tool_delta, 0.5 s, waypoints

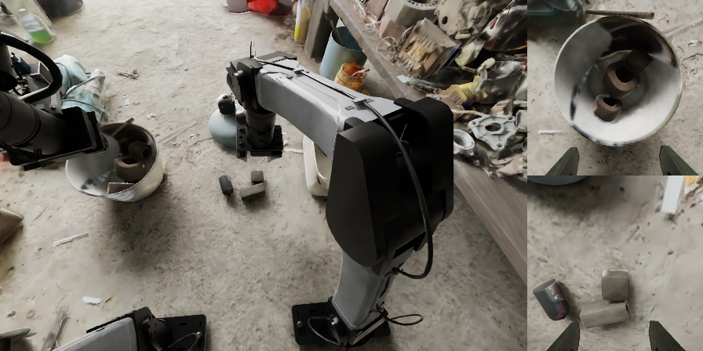R 5 455 306, -2 100 6, 100 2 6, 55. L -316 333 236, -17 90 40, 93 1 38, 66. Camera 557, 4 87 49, 100 -4 0

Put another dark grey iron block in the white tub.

R490500519498493500499 L487505522498492502499
